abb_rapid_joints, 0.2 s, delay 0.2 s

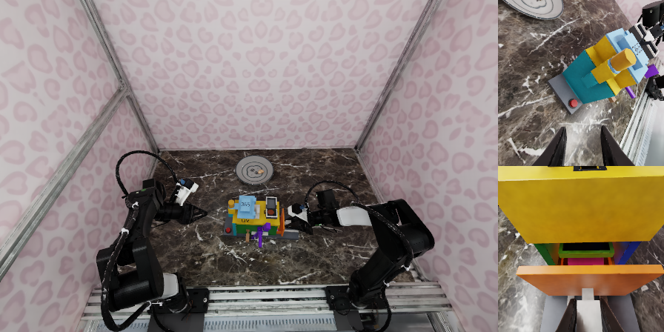R joints 13 96 34 2 -55 -56, 262 -100 48, 7 86 -50, 100 -8 0, 18. L joints 16 77 54 -64 55 45, 252 234 168, 25 -78 -58, -58 -60 55, 35. Camera -140 64 874, 66 -1 -75, -2 -100 0
T_ROB_R: MoveAbsJ [12.6,96.1,34.5,1.6,-55.4,-55.5], vmax, fine, tool0;
T_ROB_R: g_MoveTo 17.8;
T_ROB_L: MoveAbsJ [16.1,77.3,54.3,-64.0,54.9,44.7], vmax, fine, tool0;
T_ROB_L: g_MoveTo 35.3;

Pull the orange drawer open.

T_ROB_R: MoveAbsJ [5.6,95.5,36.3,-13.8,-59.0,-70.0], vmax, fine, tool0;
T_ROB_R: g_MoveTo 0.0;
T_ROB_L: g_MoveTo 36.2;
